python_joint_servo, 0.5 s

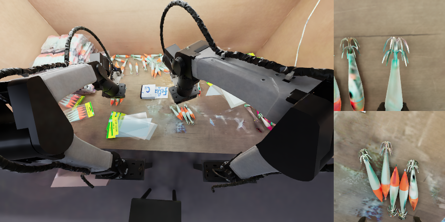R joints 35 101 82 -67 1 13, 280 -37 112, 6 2 -100, 38 -92 0, 42. L joints 9 99 63 -42 4 11, 343 267 48, 21 -4 -98, -5 -100 3, 14. Camera 29 6 568, 40 4 -91, 2 -100 -4
right.servo_j([0.610, 1.771, 1.433, -1.169, 0.015, 0.220])
right.gripper.move(0.042)
left.servo_j([0.149, 1.732, 1.098, -0.731, 0.074, 0.184])
left.gripper.move(0.014)

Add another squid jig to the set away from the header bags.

right.servo_j([0.611, 1.770, 1.429, -1.166, 0.018, 0.222])
left.servo_j([0.153, 1.722, 1.092, -0.706, 0.046, 0.177])
left.gripper.move(0.008)
